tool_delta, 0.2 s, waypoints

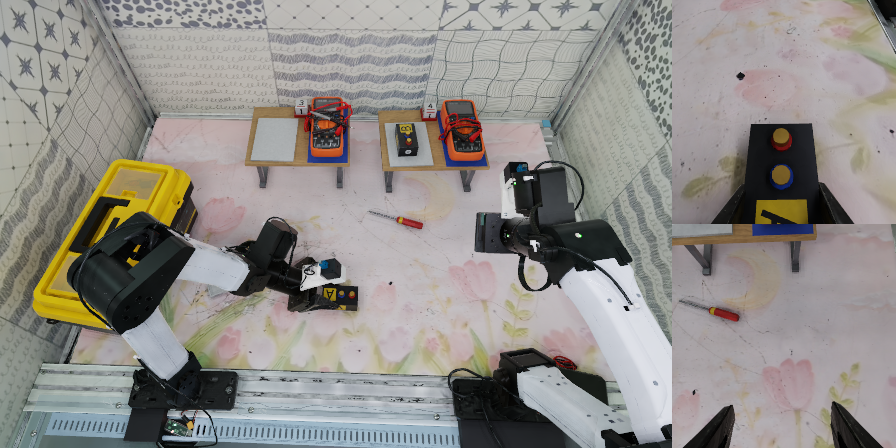R 285 650 391, 2 81 58, 100 0 -3, 66. L -19 830 340, 80 60 -6, -6 -2 -100, 44. Camera 863, -1 85 53, 100 2 0

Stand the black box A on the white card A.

R500500500500500500501 L527453448525503485456
